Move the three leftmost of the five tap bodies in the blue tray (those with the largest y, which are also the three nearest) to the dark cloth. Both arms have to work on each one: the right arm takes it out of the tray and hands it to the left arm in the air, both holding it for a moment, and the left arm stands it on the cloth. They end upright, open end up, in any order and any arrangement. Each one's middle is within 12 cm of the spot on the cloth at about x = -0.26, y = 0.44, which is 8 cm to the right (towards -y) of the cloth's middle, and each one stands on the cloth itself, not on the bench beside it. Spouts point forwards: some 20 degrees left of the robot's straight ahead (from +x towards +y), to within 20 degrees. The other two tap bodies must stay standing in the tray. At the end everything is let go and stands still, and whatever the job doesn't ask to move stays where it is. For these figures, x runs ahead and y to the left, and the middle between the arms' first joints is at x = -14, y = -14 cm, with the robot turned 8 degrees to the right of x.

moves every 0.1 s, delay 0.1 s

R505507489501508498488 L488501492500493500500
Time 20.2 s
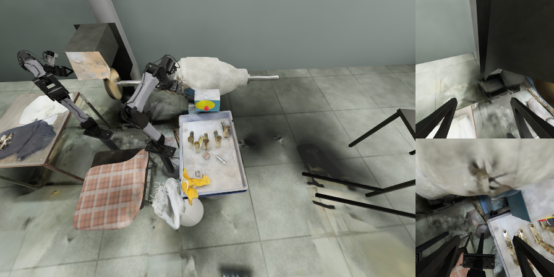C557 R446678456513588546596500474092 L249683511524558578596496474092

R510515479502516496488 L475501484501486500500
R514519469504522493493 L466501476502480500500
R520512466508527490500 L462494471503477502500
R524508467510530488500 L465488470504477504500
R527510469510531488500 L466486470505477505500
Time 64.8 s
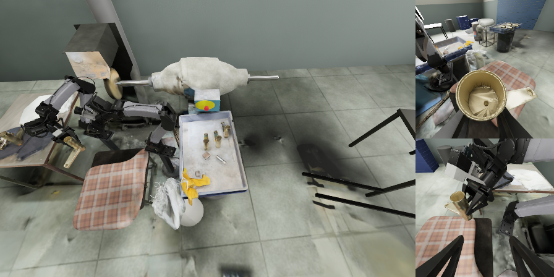C557 R337682388415552493492499600080 L316698365576536446440507421039

R546528533498521490500 L459492453495530504490
R547529533497521490500 L454490452493532505490
R547530533497521489500 L450488452492534506490
R547530531496521489500 L446485455491535507490
R547531530496520489500 L443484456491536508490
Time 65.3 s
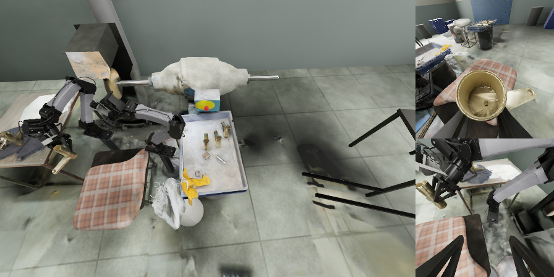C557 R350684402415551515517499598080 L306700353557540428419512442039

R547532528496519490500 L440483460490537508490
R547532526495519490500 L437483464490538509490
R545531521494516490500 L434481470490539509490
R542530518494513491500 L433478474489539510490
R538530514493511491500 L430475479488540510490
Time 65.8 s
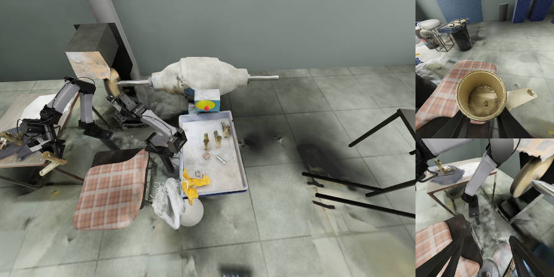C557 R366686418424550542548499588080 L293702346531545416405512471039

R534531508493508492500 L428474483487541511490
R529528503492505494500 L426473488487542511490
R527527502492505495500 L425470492487542512490
R526525502492505496500 L425467497486543512490
R524525500492504497500 L424464500486543513490
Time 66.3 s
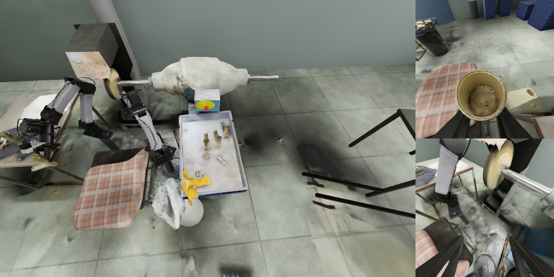C557 R380690430438552559568497574080 L278705345500550413401509505039

R525524500491505498500 L425463505485544514490
R513522493491500499500 L437461503485536513490
R512522493491501500500 L437460507484536514490
R515523495490503501500 L436459511484538514490
R526525501489509501500 L431459517485541514490
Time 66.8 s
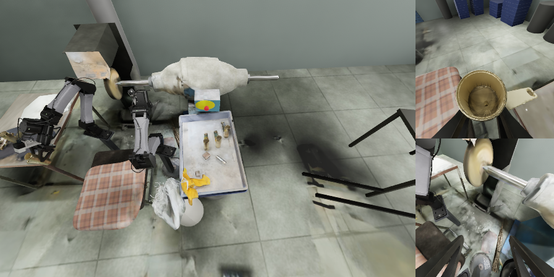C557 R391691436449552568578494563080 L265706348474553419406504534039

R516524496489505502500 L440458513484535514490
R513524493489503503500 L441458518485537515490
R516524493490505504500 L441458521485538515490
R528524495490511505500 L438458528485542515490
R530525495490512506500 L436458533486545515490
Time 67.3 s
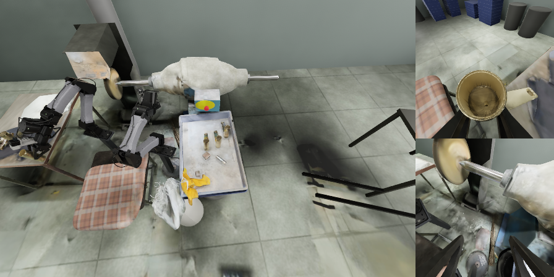C557 R405693441465553577588492546080 L255706353452553430418500557039

R513522491490505507500 L444458528486538515490
R511521489491504508500 L444459531487538516490
R513520488492506509500 L442459534487539516490
R525521486493512510500 L436460538487541516490
R510519487493506510500 L445458531487535516490
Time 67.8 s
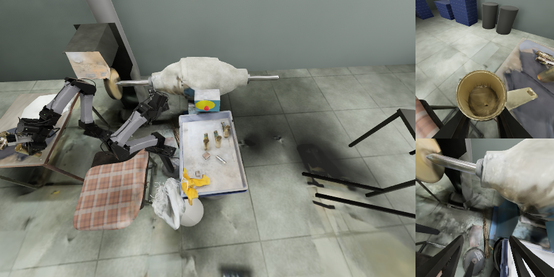C557 R421696442483555582596490526080 L244708361433553448437497577039

R507518486494505511500 L444455530487534518490
R508518485496506512500 L441452529486532519490
R505517485496505512500 L447450525486529519490
R506517485497506512500 L443448527486529520490
R492515490497500513500 L454444519486524521490
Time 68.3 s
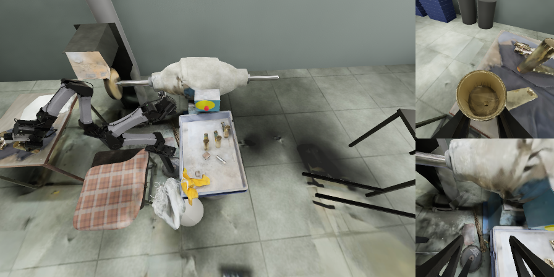C557 R435698439499557582599489508080 L233712370425556465454494589039

R501515486498505513500 L449443521486525522490
R493514489498502514500 L457442518486522522490
R502514485499507514500 L451442521487524523490
R492512490500503514500 L457442518487522522490
R500513485501507514500 L454443521488522522490
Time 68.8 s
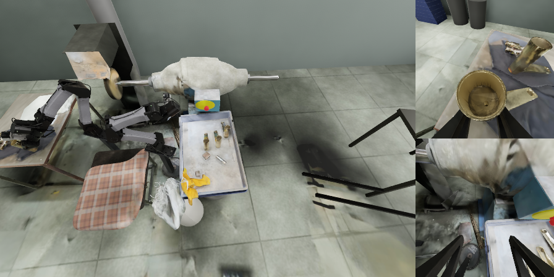C557 R444700434509558581599489497080 L225713373422556472463494593039

R504514482502509513500 L454443524488523523490
R499513486502507514500 L457442521488521523490
R499514486503506514500 L459443520489520523490
R501514486504507513500 L460442519489520523490
R509516480505512514500 L458442521489520523490
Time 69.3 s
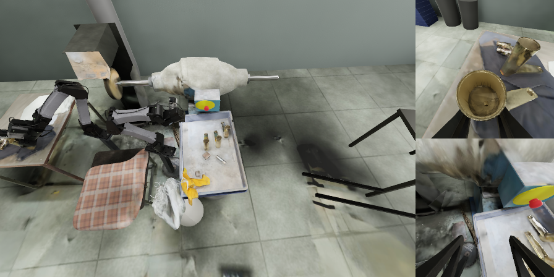C557 R454703427522558578598488481080 L220714377420555478470494595039

R510517480505513513500 L459443521490520523490
R511516481506513512500 L461443521490519523490
R514515483507513510500 L463443519491518522490
R519514482507513508500 L464443519491518523490
R521514482507514507500 L464443519491518523490
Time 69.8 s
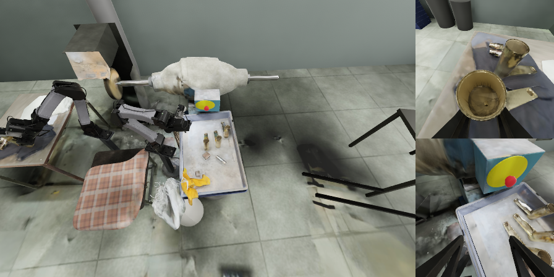C557 R465708416536560571591492460080 L215714381418555483477495597039

R523513482508515507500 L465444519491517523490
R524513482508516507500 L466445520492517522490
R525513481507517507500 L466444520492517522490
R526515479507518507500 L468443517492516523490
R527517477506519507500 L470443514492515523490
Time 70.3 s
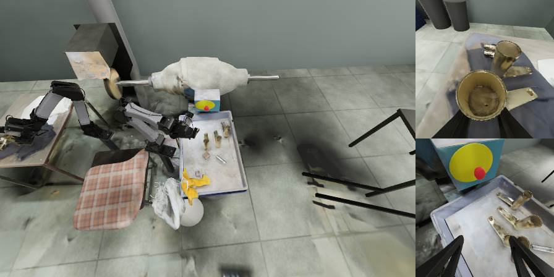C557 R479711406550558564582493443080 L212715384418555487481495598039

R527518476506519508500 L472443513493514523490
R525517478506518507500 L473444513493514523490
R517515484506515507500 L473444513493514522490
R513515487505513507500 L473444513493514522490
R510514489505511507500 L475446513493514522490
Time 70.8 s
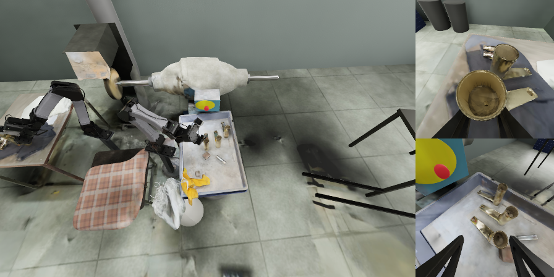C557 R491715397562557554568494427080 L210713384416553487482496598039

R508516490505510508500 L479455513494514520490
R505516492505509508500 L484465513496512516490
R502515493505508507500 L488474512497510513490
R500515495505507507500 L491478510497508510490
R498515496505506508500 L493482507498506508490
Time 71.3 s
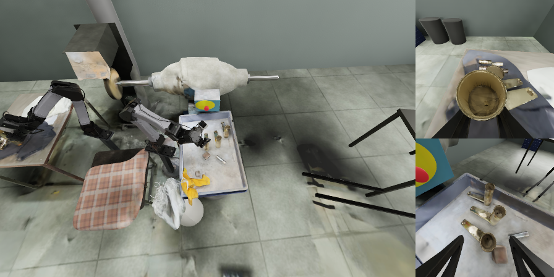C557 R497716393568556548561494421080 L206704385410542491489498599039

R498516497505505508500 L496487504498504506490
R498516497505505508500 L497491502499502504490
R498515497505505508500 L499495500
R495514499505504508500
R493514500505503508500
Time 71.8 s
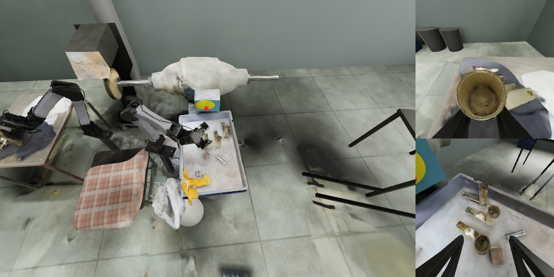C557 R500717391570556545557494418080 L204701387407536495495499600039

R492513502505502508500
R491513502505502508500 L501501499
R491514502504502508500 L501501499
R491513503504501508500 L501501499
R491513503504501507500 L501501499
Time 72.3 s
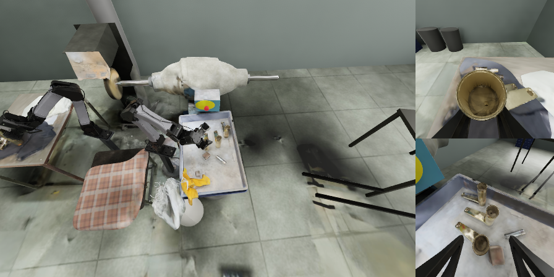C557 R500717390570556544555495417080 L204700387407536495495499600039

R491512503504501507500
R492509503503500506500
R494505503502500504500
R497502502
hold
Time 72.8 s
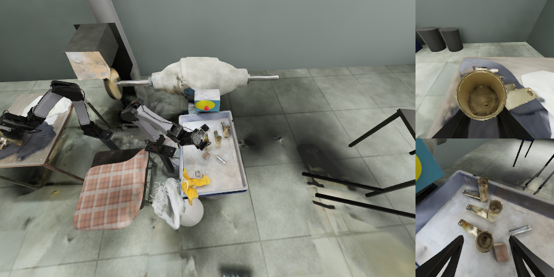C557 R498720391568558545554501416080 L204700387407536495495498600039

hold
hold
hold
hold
hold
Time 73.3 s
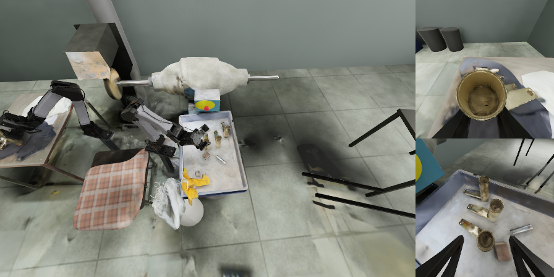C557 R498720391567559545554502416080 L204700387407536495494499600039

hold
R505508499499503496500 L503516501500503499490
R510516498498506494500 L505530502500506499490
R514521496496509492500 L507542503500509499490
R516524496496507492460 L507552504500509499490
R517526498496504493460 L505555505501509499490
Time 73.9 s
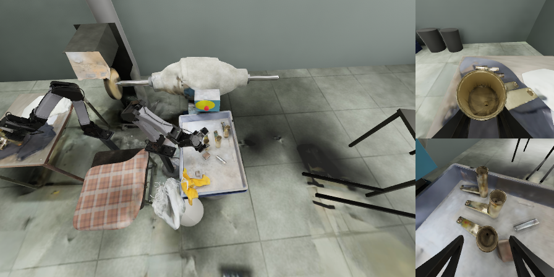C557 R497728391568560542550504413071 L205705386407536496496499600039

R515518498497503494460 L503541506500508500490
R513505498496501493460 L501529506499507501490
R512495498496501493463 L500522505498506503490
R510495498496500494463 L501519505499505502540
R510495498496500494463 L504521506501504500540
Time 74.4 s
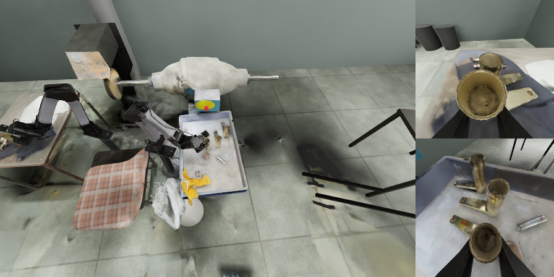C557 R498735391570560540547504412038 L205714386407536500499500600041

R510495498496500494490 L505521507502504499538
R510495498496500494490 L509532507505503493505
R509495498496500495490 L511540507507502490500
R507495498496500495490 L512544507508501488500
R506495498497500496490 L512544507508501488500
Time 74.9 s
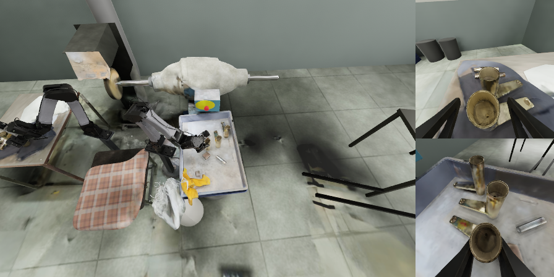C557 R499735392571559540547503412038 L203709386404527501502505600081

R505495497497500496490 L510537506507501489500
R504496497497500497490 L507524504505501492500
R504496497497500497490 L504513503503500495500
R503481497497500497490 L508502502502500497500
R503467497498500498490 L513495501
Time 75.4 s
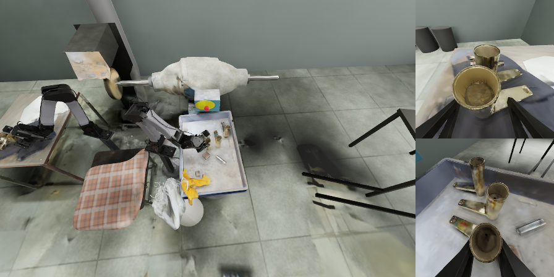C557 R500735392571558540548502412038 L206718387406535503503499600081

R503463497498500498490 L514490500
R502446499 L522475501
R500432505502497497490 L530467502
R492427513505493497490 L531466494499496502511
R484429520506489497490 L527470489499492501511
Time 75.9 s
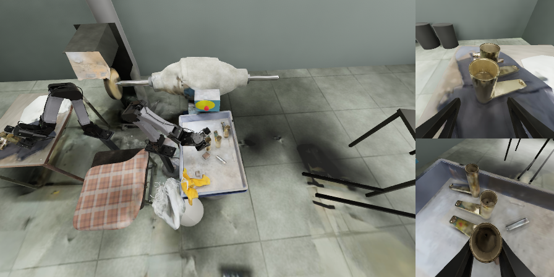C557 R501725388572562533545495411038 L214714386407536501500498600083

R480446523507488498490 L517479490500492500506
R472454529509485501490 L512482482500488500500
R468454533510483501490 L509481473498483501500
R471452532510484499490 L507480471497482502500
R468447535510482497490 L509477465497477503500
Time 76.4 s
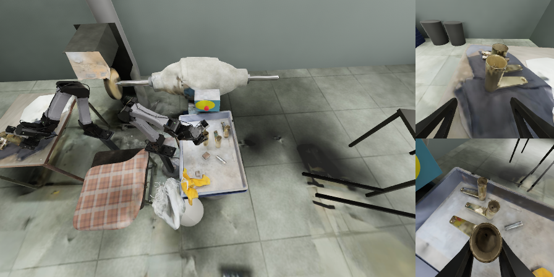C557 R496713391567564537553494415038 L221712381408539491489496599091

R464447538511479497490 L513475460496473503500
R457451543511476498490 L518474454496469503500
R452456546512475499490 L522473452495467504500
R447463549512474499490 L526472452495466504500
R444468551513473500490 L528471453495466504500
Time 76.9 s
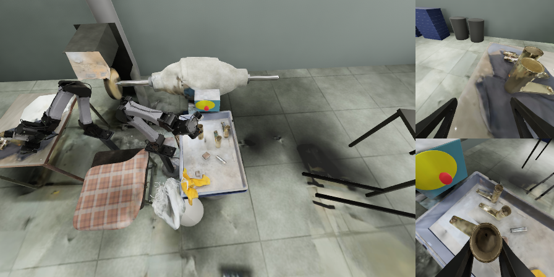C557 R487704398559565548568492427038 L227711370415541466462497592091

R443470551514472501490 L532471455495465504500
R443470550514473501490 L534471456495465504500
R443469550515474501490 L538470459494465504500
R441468550515474502490 L541468461494465504500
R440468549516475503490 L544466464494465505500
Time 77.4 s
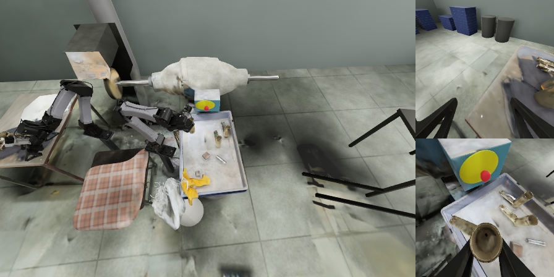C557 R472703410542567561586493449038 L237710357434543439432499573091

R439469547516476504490 L546465466493465505500
R439470545516477505490 L547465469493465505500
R438470544516477507490 L549465473493465504500
R437471543516478508490 L551465477493464504500
R437472541515478509490 L553464480492464504500
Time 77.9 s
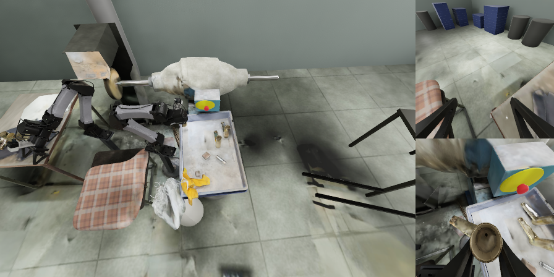C557 R457701422522567570597492477038 L252708348460543419411502545091

R436473537515479510490 L555465484492464504500
R435477533514481513490 L557466487492464504500
R435481528512482515490 L557466491492464504500
R435484524510482515490 L557466495492464504500
R438487519509482514490 L557467500492464504500
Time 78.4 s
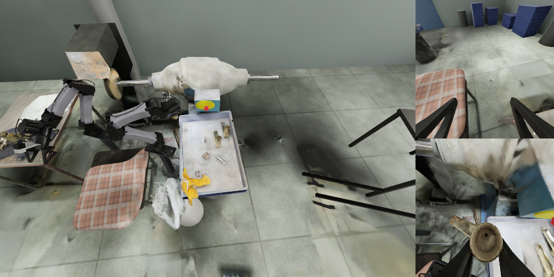C557 R439698434500565576599491508038 L268706343493543410401504510091

R441488514507483513490 L558467505491464503500
R442488509506483513490 L559469510491463503500
R442488506505483512490 L559470515491463502500
R442489501505483512490 L558472520491464502500
R443489498504483512490 L558473524492464502500
